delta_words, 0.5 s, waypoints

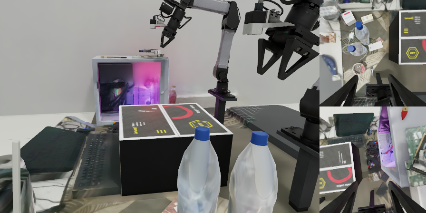R 15 17 1186, -47 88 -1, -3 0 100, 68. L 253 59 491, -41 91 -6, -16 -1 99, 69. Camera 507, 0 29 96, 100 -1 0

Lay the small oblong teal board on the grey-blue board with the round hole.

R right 14 up 6 near 48 tipnear 1 ccw 9 tipleft 6 open 1 L right 0 open 1
